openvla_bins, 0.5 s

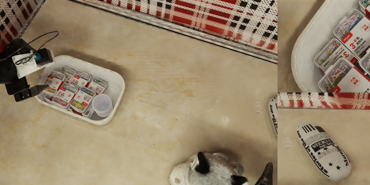R 351 195 651, 39 -73 56, 92 33 -21, 90. L -267 -60 748, 43 -11 89, 31 95 -3, 90. Camera 787, -1 -41 -91

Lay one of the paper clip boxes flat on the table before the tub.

128 128 128 128 128 128 255 129 123 135 100 106 191 255
